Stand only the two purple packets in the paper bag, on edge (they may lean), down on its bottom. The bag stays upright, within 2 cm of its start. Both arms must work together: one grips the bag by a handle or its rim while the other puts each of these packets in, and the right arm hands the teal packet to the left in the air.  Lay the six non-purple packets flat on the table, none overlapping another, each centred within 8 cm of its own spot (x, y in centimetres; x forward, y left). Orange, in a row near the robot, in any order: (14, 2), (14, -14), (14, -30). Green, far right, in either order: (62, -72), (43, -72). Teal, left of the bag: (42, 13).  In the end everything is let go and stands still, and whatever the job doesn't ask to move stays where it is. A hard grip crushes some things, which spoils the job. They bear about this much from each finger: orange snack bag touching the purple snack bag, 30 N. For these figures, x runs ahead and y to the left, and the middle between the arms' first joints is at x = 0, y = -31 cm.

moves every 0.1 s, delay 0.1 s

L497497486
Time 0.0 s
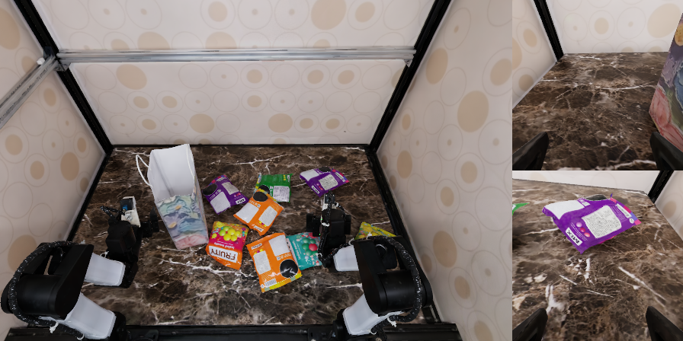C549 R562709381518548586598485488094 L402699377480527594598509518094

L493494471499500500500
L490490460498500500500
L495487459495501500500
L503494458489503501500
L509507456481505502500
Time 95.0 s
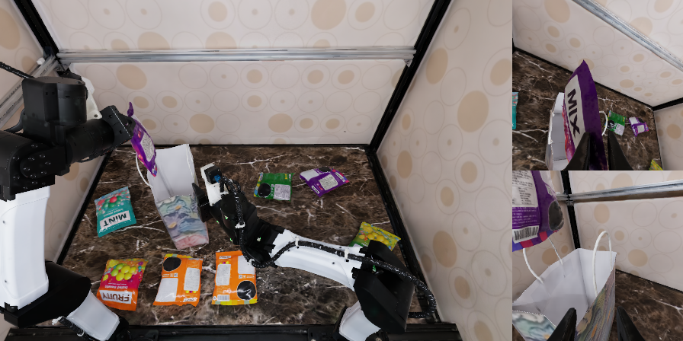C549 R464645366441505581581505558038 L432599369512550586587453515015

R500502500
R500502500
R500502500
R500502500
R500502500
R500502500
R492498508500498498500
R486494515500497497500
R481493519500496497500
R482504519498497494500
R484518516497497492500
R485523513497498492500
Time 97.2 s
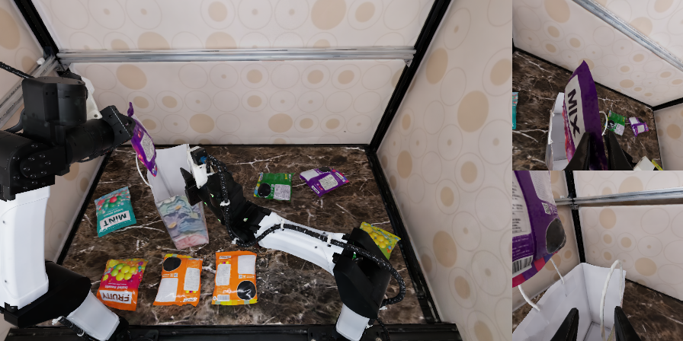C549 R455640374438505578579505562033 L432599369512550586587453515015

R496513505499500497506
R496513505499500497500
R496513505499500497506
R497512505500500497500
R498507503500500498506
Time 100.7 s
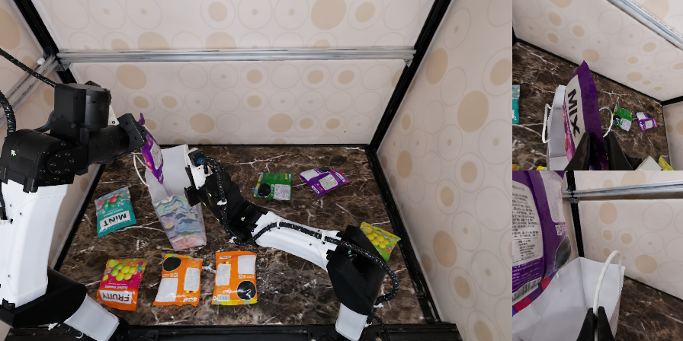C549 R454643376438508578578503562003 L435609372510557581589458519015

L502519502499504508500
L501515501500504508500
L502518502498505508500
L502520502498505509500
L503525501496505509500
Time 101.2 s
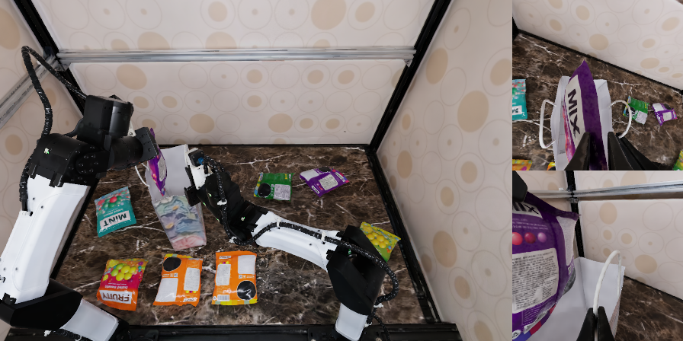C549 R454643376438508578578503562003 L437622375508565575593468518015

L503529501495505510500
L503529502494505509500
L503530504493505509500
L503533505492504509500
L504539507489504509500
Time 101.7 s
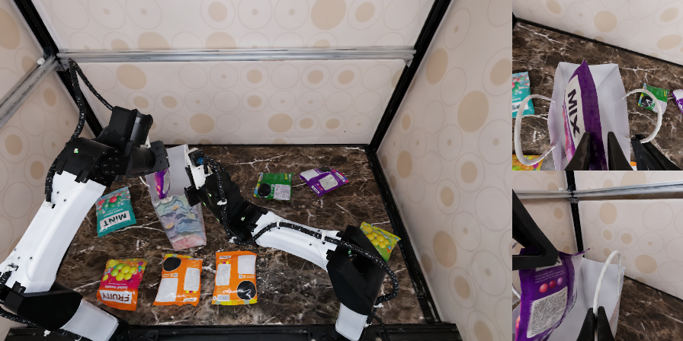C549 R454643376438508578578503562003 L438636376505573568596479516015

L504539506489504508500
L503534505489504507500
L502530503489503505500
L502528502489503504500
L501529501488503502500
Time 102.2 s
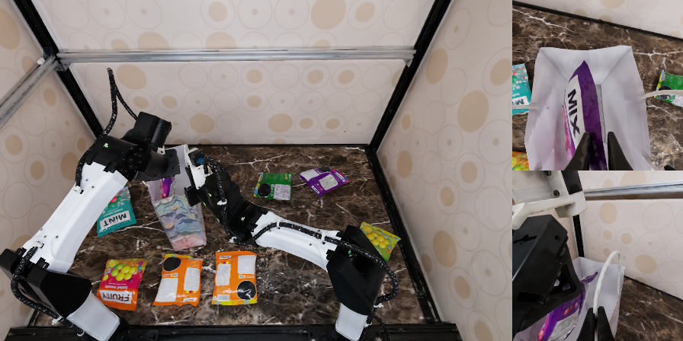C549 R454643376438508578578503562003 L440650380501582557598488516015

L501530500486503500500
L499530500486502498500
L497530500485501496500
L500528500487501494500
L504528499488502492500
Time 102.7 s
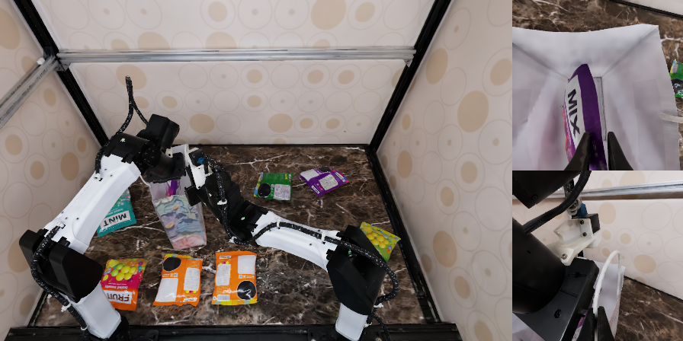C549 R454643376439508579579503561003 L441661384503588546598488516015

L508528499491502490500
L511529499494503489500
L509521498495502492500
L509516498499503493500
L508511499502503493500
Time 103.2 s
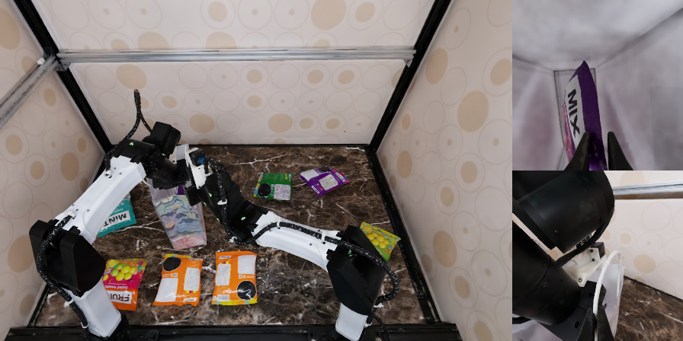C549 R454643376439508579579503561003 L444672385513591540597480515015

L507514497503503494500
L505504495503503495500
L506494497506504495500
L506489497508504496500
L506492495508505497500
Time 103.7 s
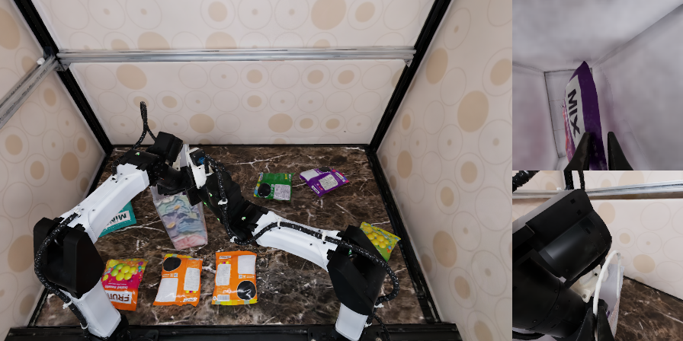C549 R455644377439508579579503561003 L445680386516590541596476514015

L506495494507506498500
L505496495507506498500
L506496495507506498500
L506496496506505499500
L505496496504504499500
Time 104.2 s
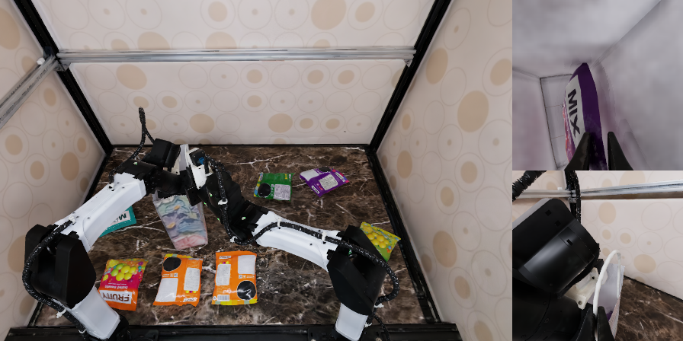C549 R454644376438508578579503562003 L446681386519586547596474509015

L504496497502503499500
L503496496
L503495495
L502496495
L502496495
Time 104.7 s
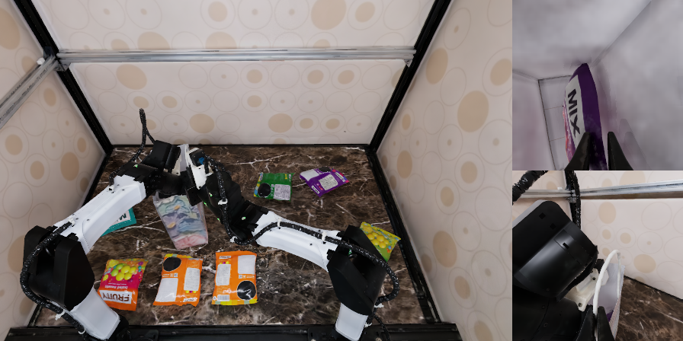C549 R454644376438508578579503562003 L446681386520585549596473507015

L502496496
L502496496
L501497497
L500498497
L500498497
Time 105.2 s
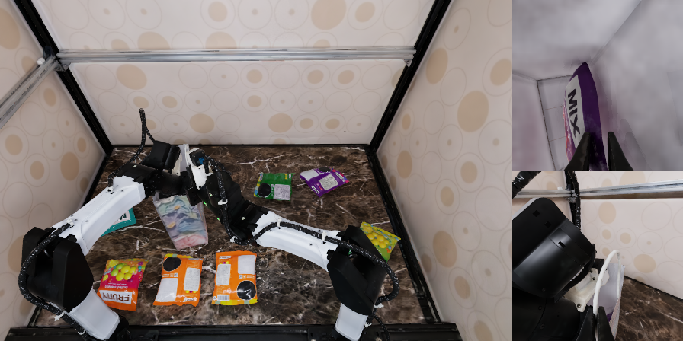C549 R454644376439508578579503561003 L447680386521584549596472505015

L500499497
hold
hold
hold
hold
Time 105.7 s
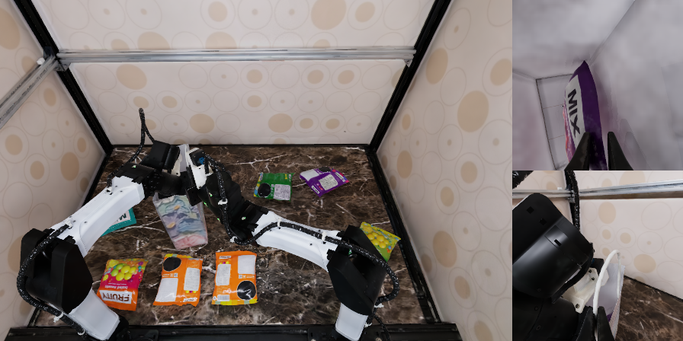C549 R454644376439508578579503561003 L447680385522584549596472505015

hold
hold
L500500501500500501514
L500500501500500501512
L500500501500500500507
hold
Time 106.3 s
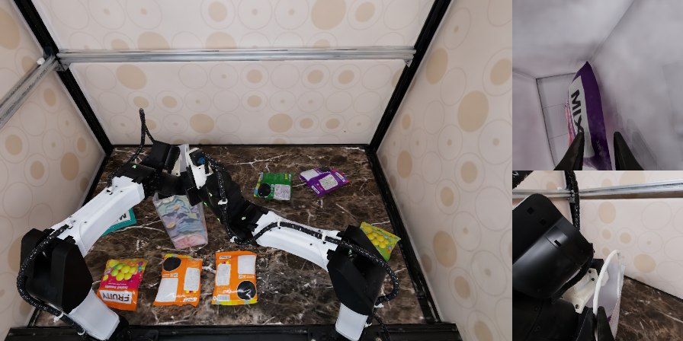C549 R454644376439508578579503561003 L447680385522585549596472505026

hold
hold
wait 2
R500499501500500500514 L499499501
R500500501500500500510 L499498501
R504500496500500500506 L499496501
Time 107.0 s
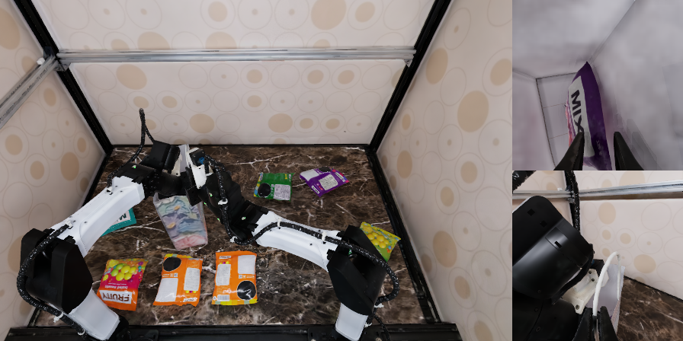C549 R454643376439507579579503561011 L447680385522585549596472505026

R508501491 L498495501
R516501480 L497495501
R523499470 L497496500
R525498467 L494491500493496501500
R524498471 L492487499486493502500
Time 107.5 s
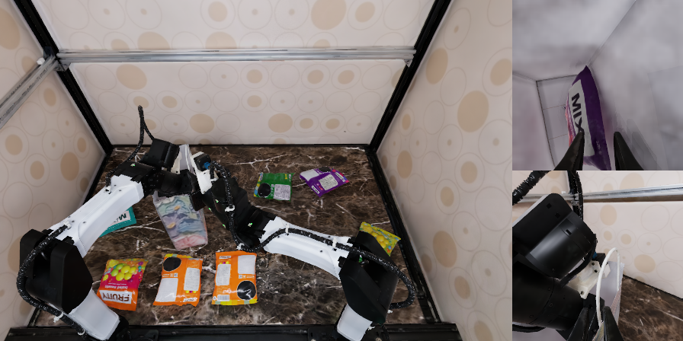C549 R458641370437506578578504563014 L447677385522584549596472504026

R517506484498502497500 L487481497485491505500
R509514494497502496500 L481487490483491509500
R504519500496502495500 L476495481486492513500
R502521500496501494500 L477497480490494513500
R502521500496501494500 L479500481493495513500
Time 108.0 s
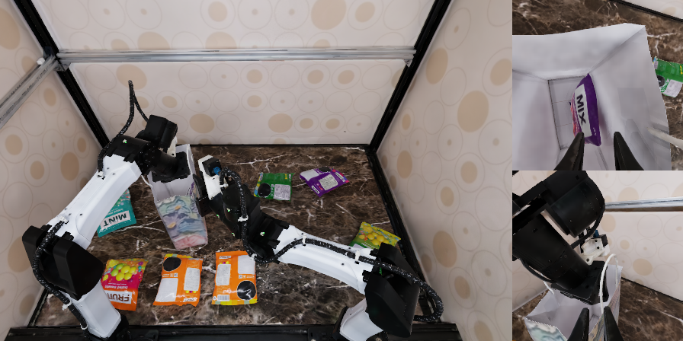C549 R463636365437502578578505563014 L445663386516587546597477511026

R502521500496501494500 L484502487494496510500
R502519500496501495500 L489497490498497508500
R501513500497501496500 L491495492500497506500
R500507500 L492495493501497506500
R500503499 L492492493502497505500
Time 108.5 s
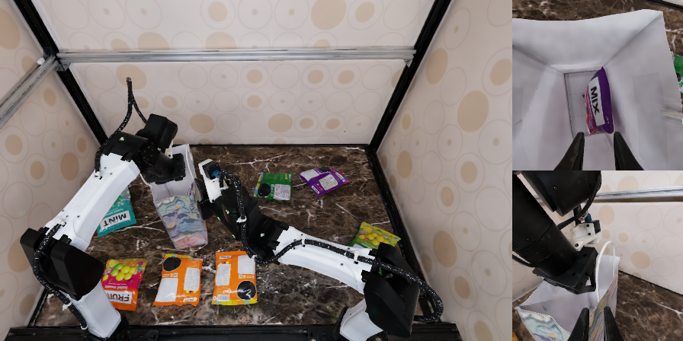C549 R464641365438507578579503562014 L442661383507590544598486513026

L492491493503498505500
L492491494503498505500
L492492494503498505500
L493495495501498504500
L493499497500498504500
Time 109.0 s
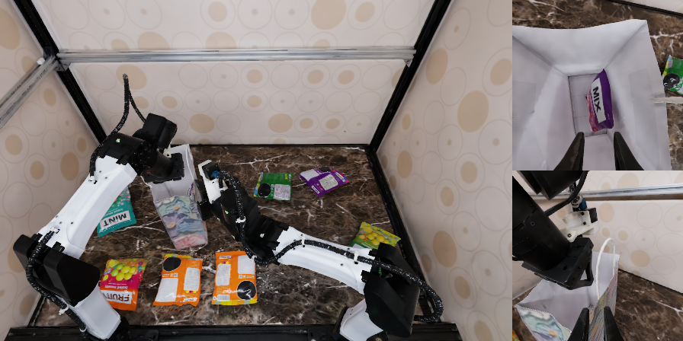C549 R464641365438508578579503561014 L442657381505588548598488512026

L493501498499498503500
L494501498499498503500
L495501498499498503500
L495501498499498503500
L495502499499498502500
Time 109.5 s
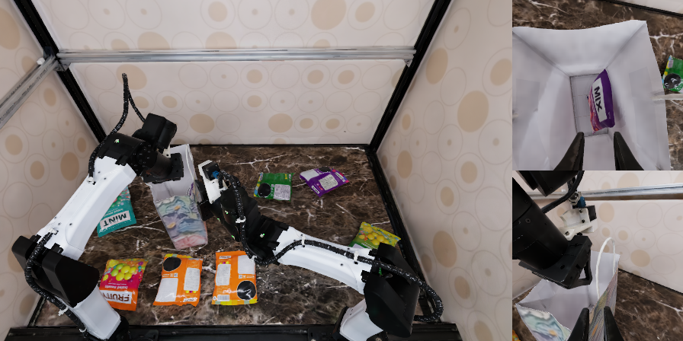C549 R464642365438509578579503561014 L441657381504587548599489513026

L495502499
L496502500
L497502500
L498501500
hold
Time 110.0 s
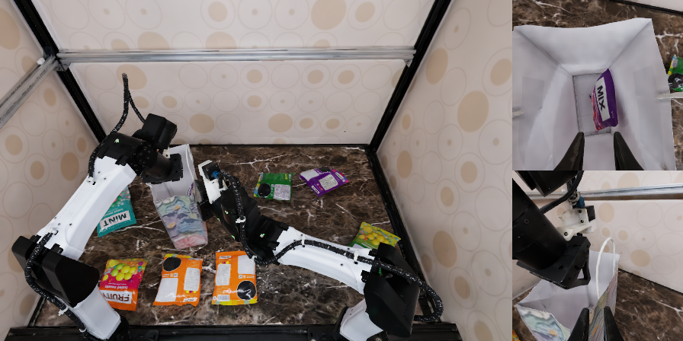C549 R464642365438509578579503562014 L440657380502588548599491513026

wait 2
R511503506495502502507 L499486497506499500494
R521507511490505504507 L499471494511499499494
R526509513488506505500 L497464492514498499495
R531511516485508505508 L497455491516498497500
R533514516484508505508 L497454493516498495500
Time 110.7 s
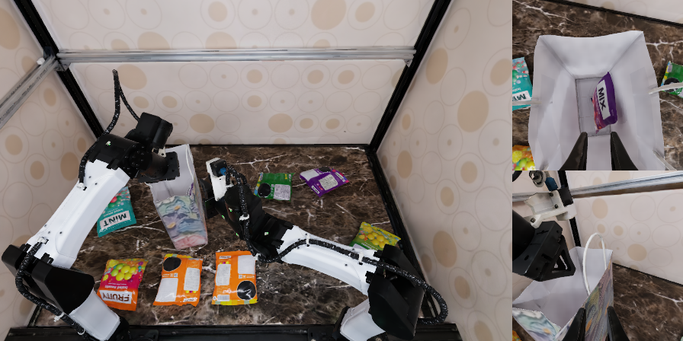C549 R468643367442512580581511557022 L439650378501584555598490514019

R530516514484507504500 L497460496514498495500
R531519515483508504509 L498458497514498494500
R531521515482508504508 L498454496515497493500
R528520514483508503500 L499456497514497492500
R530520514483509503509 L494457490513496492500
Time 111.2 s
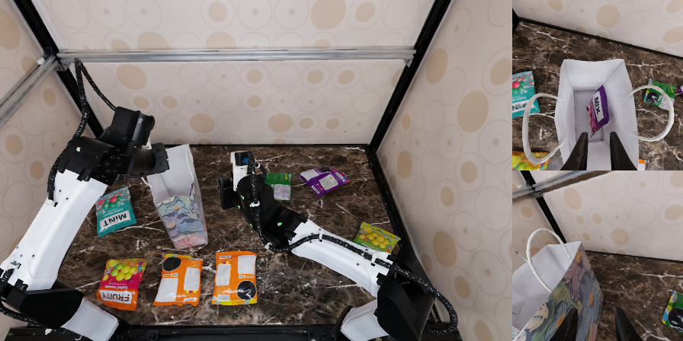C549 R481648374451523584587525543035 L437635375504574568597481515019

R532518514483509504509 L489459485513496491500
R529512513485508504505 L488467485510496493500
R528508513486509504508 L481481481508495493505
R526505512487509505508 L475496478506493493505
R527506513487509505505 L469508475504491493500
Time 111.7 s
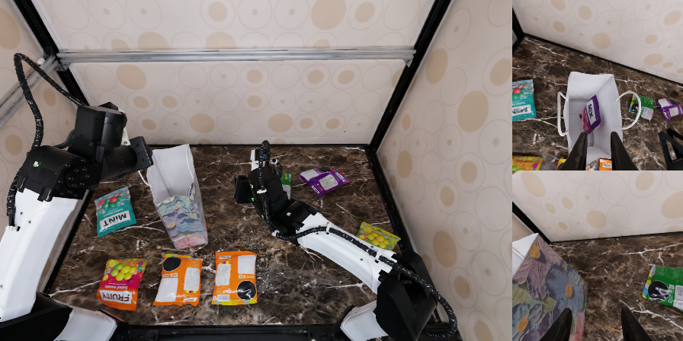C549 R492656380461538584590535526049 L433622368506564577594471517022

R520506510490506503500 L480506485504494494500
R520509510489507502509 L484509492506495492507
R521511511489508502509 L484517495506494490507
R526514515487510502505 L479527492505493487500
R520513513489507501500 L488514497506496489500
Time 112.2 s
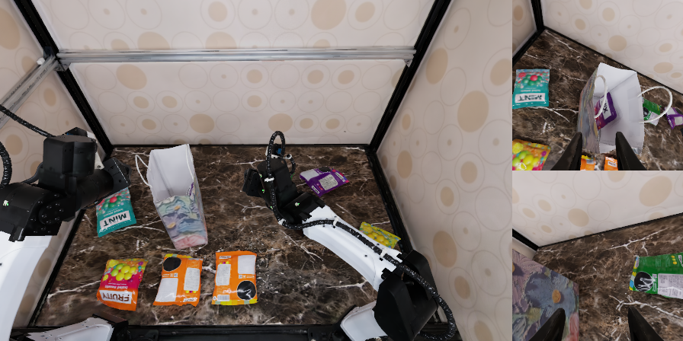C549 R502658384469547583591541510060 L420629358500562579589464528029

R520517512488507501508 L490512499508496487505
R522518512487508501508 L491517501508496486505
R526519515486510501505 L485528499506494485500
R529520517485512501509 L485528498507494484506
R530522516484512501509 L486525500509494483506
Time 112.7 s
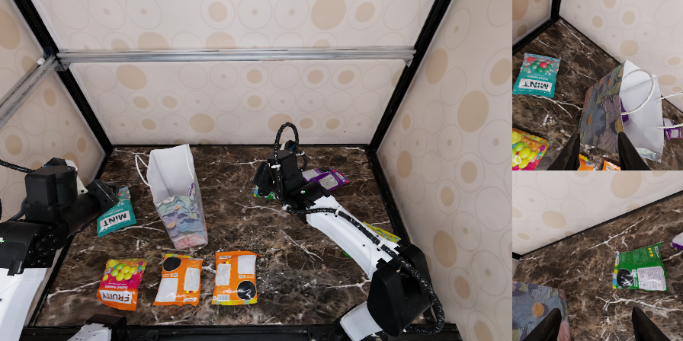C549 R511663390479556580590543493069 L411639352498559581579451538035

R529522514485512501505 L489524502509496484500
R531523513485512501509 L489525503509496484500
R531524512484512501509 L489526503510496484500
R530522512485512501505 L489525503510497485500
R531523512485513501508 L489527504510497484500
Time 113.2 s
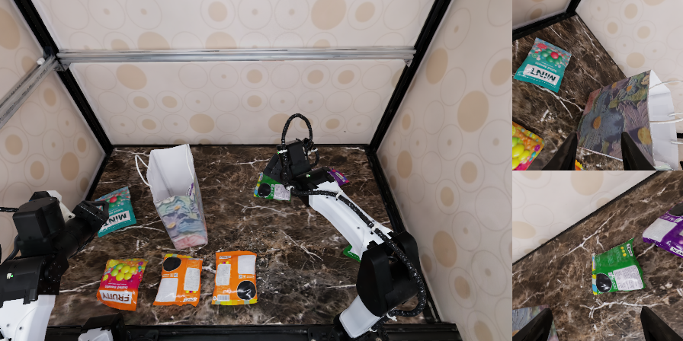C549 R523670396491567573586543471084 L402652347496554584562435545039

R532524512484513500508 L488526504511497484500
R531524511485512500500 L490524504511498485500
R533525511484513500500 L490524503511498486500
R534526509484514500500 L489524503512498486500
R532524508484513500500 L489523502511498487500
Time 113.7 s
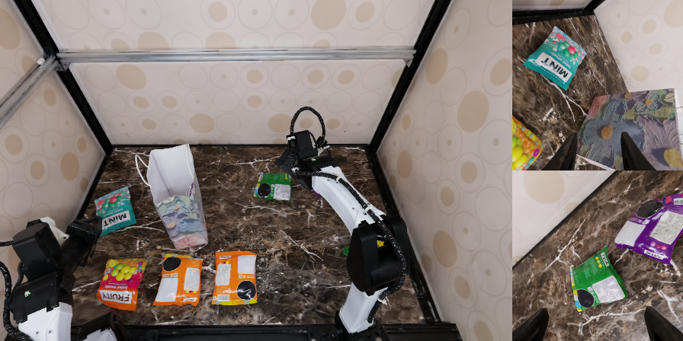C549 R535676403502577564578538451091 L394666344494550586542423548039

R535526508484514499500 L495512504510501491500
R538528508483515499500 L503499507509505496500
R535526505484514498500 L506492509508507499500
R537528504484515498500 L505494507506506500500
R537527502484515497500 L504497506504504500500
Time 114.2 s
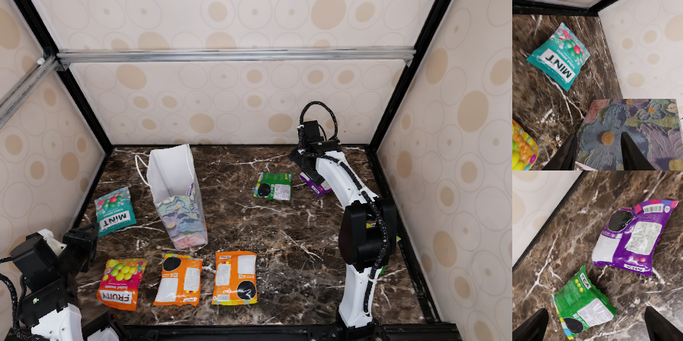C549 R547683410512585552568532433091 L391671344495545589532416545039

R536525503485515497500 L503498505504504500500
R528521498487511497500 L502499504503503500500
R525520494487509497500 L501501503
R522518493488508497500
R522516496489508497500
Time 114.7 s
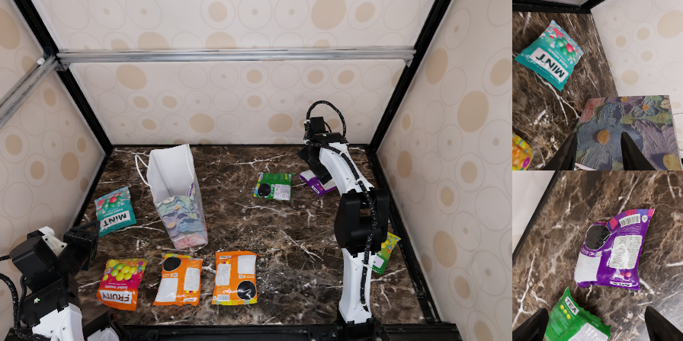C549 R555688414519589542557524422091 L392670345498542591533415540039

R523518495489508497500
R521517493489507497500
R518516492490506497500
R517515492490505497500
R517515492491505497500
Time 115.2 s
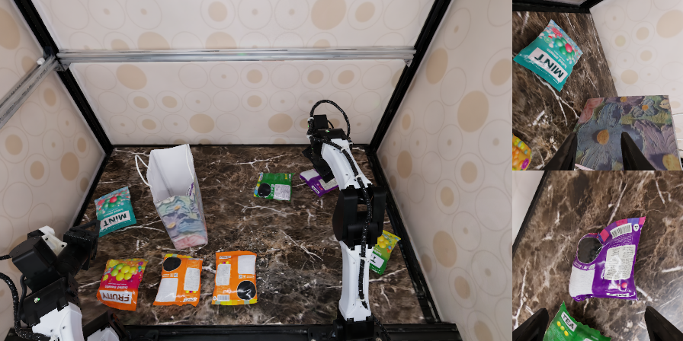C549 R560691416522590536552521417091 L392670345498542591533414540039

R517515493491505497500
R516514492491504497500
R513512492491503497500
R511511490492502497500
R509511490492502497500
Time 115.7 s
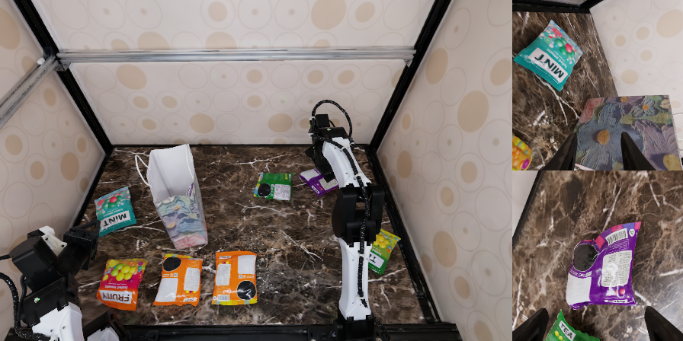C549 R562692417524591534549519415091 L392670345498542591534415540039

R509511489492502498500
R509511490492502498500
R508510491493501498500
R506507493495501498500
R503503495
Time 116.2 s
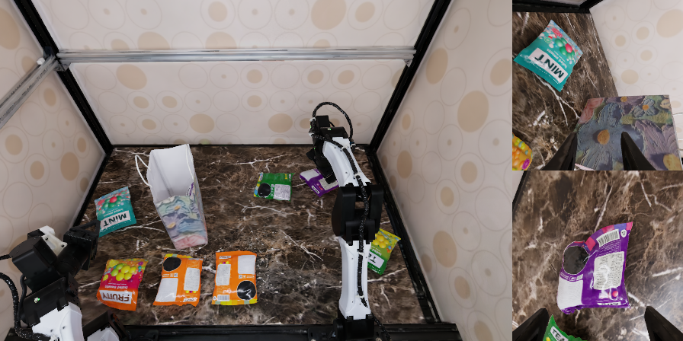C549 R564694415526592529548514413091 L392670345498542591534415540039

hold
hold
hold
R499499502
R499499502
hold
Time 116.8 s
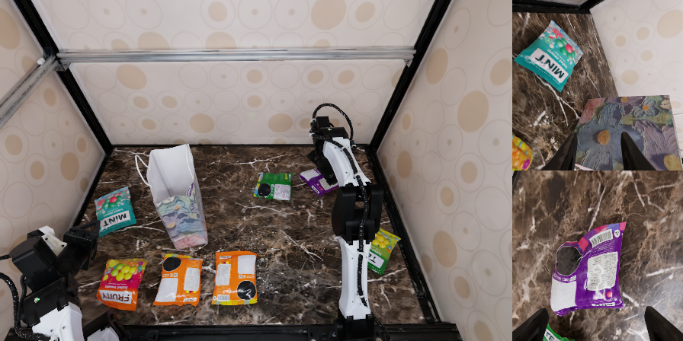C549 R565694414527593527547511413091 L392671345498542591534415540039

hold
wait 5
R502515503
R505529505
R505533505
R507536507
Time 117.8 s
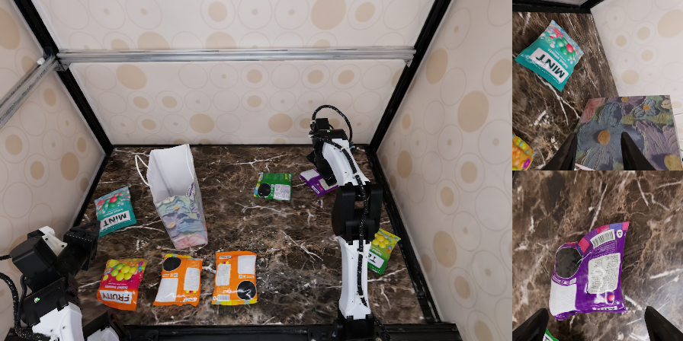C549 R565698414527593526547511413091 L392671345498542591534415540039

R507531510502500501500
R507528510
R505522507
R503519507
R502517506
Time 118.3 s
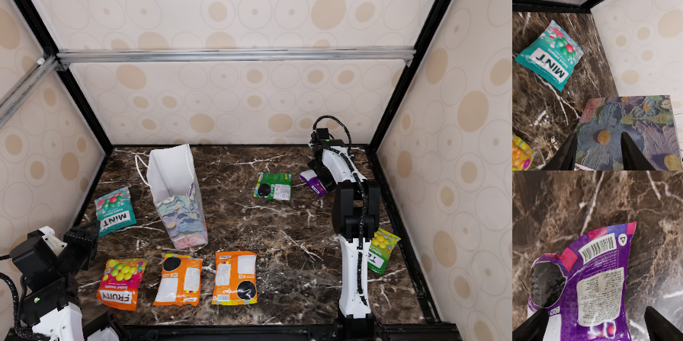C549 R568709416528593526546511412091 L392671345498542591534415540039

R502517505
R503517502
R502517502
R502516502
R501517501
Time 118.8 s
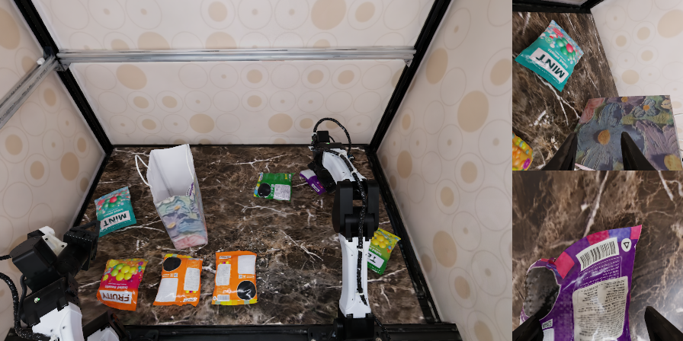C549 R569713418528592528546513412091 L392671345498542591534415540039

R500517499498499501495
R500516497498499501495
R500516495497499501492
R500516494497499501492
R500516493496499501492
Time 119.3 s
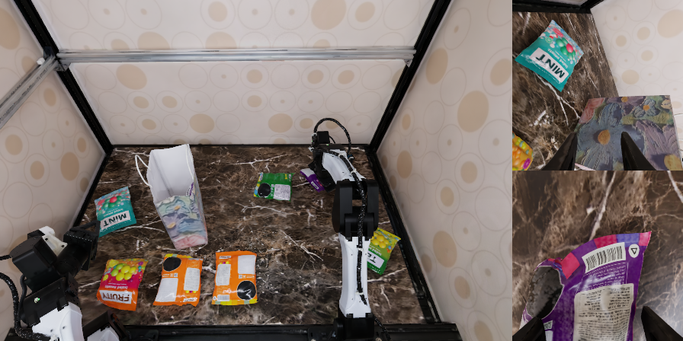C549 R569714420528591531546515413083 L392671345498542591534415540039

R500515491495499501492
R500515490495499501492
R500515491495499501492
R499515491495499501492
R499514491495499501495
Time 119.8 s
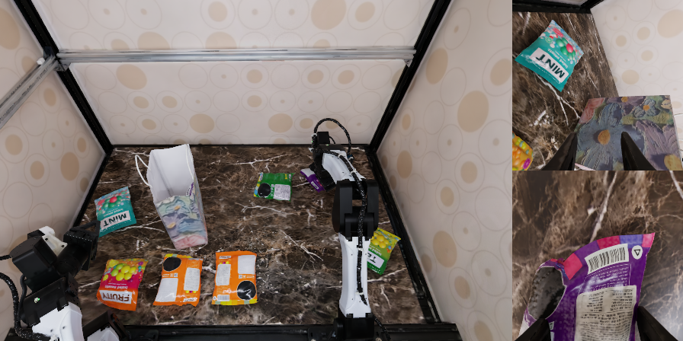C549 R569714421528591531546516413075 L392671345498542591534415540039

R499514491495499501495
R499513491495499501506
R499513491495499501500
R499513491495499501500
R499513491495499501500
R499513491495499501500
R499513491495499501500
R499513491495499501500
R499513491495500501500
R499498490495500501500 L515498494499504498507
R498484489495500501500 L529496489499509497507
R498471489495500501500 L541494484498513495500
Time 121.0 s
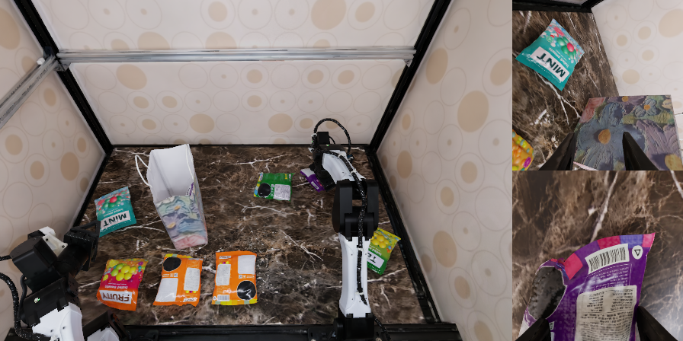C549 R569714420528591531546515413075 L393671345499543590533415541044

R496458490497500501500 L547491482499515494500
R495446496 L549489481498516493500
R493438499504500501500 L548486480499516493500
R490444497503495502500 L547486478499516492506
R488451494502489503500 L546486477499516491506
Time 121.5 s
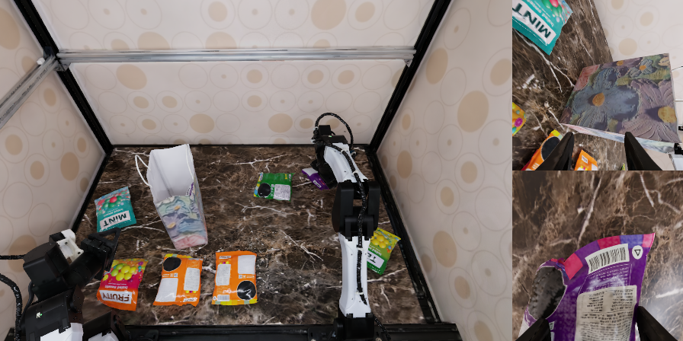C549 R569705416528593523547508412075 L410670338519545587536414536047

R485461491500486503500 L542487478499515492500
R481461489501482504500 L541486477499516491500
R477458488503480504500 L540485475499515491500
R477456491505482504500 L532485478499512492500
R475455491505480505500 L532484477499513492500
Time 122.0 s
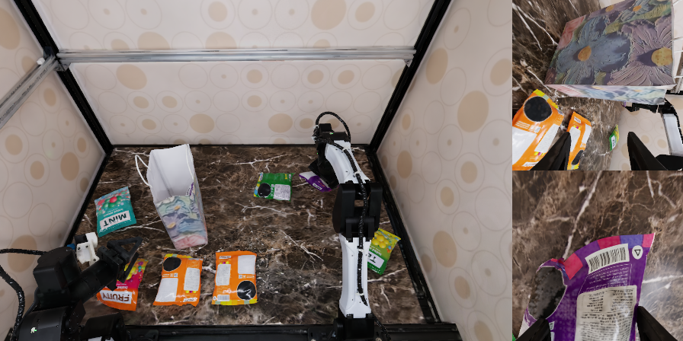C549 R566703411521596517560501420075 L427669330544544578537412529051

R473457491505478506500 L531484477499513491500
R478463491505482505500 L524485481500510492500
R476463488505480506500 L526484480500511491500
R473463487505478507500 L526482480500511490500
R477463492506482506500 L522483484501510492500
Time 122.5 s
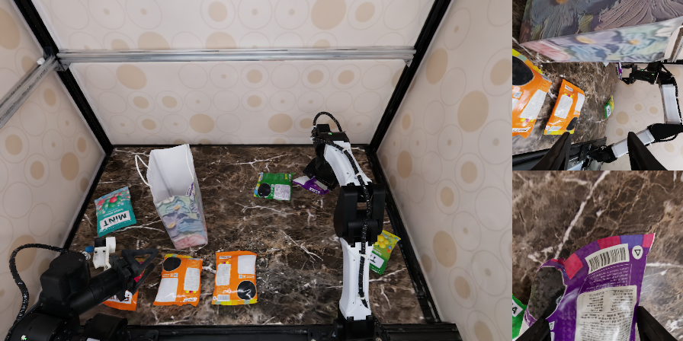C549 R559701405512598515576501435075 L440667321562543565535410526051

R474462492507480507500 L522480484501510490500
R472463489507478508500 L523479485501509488500
R477465490507482507500 L521481486502509489500
R474464490508480508500 L511483494502503491500
R472464490508478508500 L500488506502496494500
